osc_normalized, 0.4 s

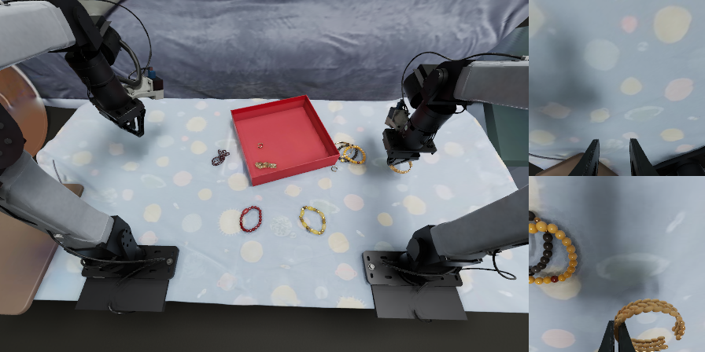R 255 -313 54, -1 0 -100, -2 -100 0, 5. L 291 338 120, -3 0 -100, -57 -82 1, 29. Camera -80 9 548, 50 1 -87, 2 -100 0

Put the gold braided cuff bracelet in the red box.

[0.014, 0.062, 0.278, 0.000, 0.004, -0.002, 1.00, 0.000, 0.000, 0.000, 0.000, 0.000, 0.000, 0.35]
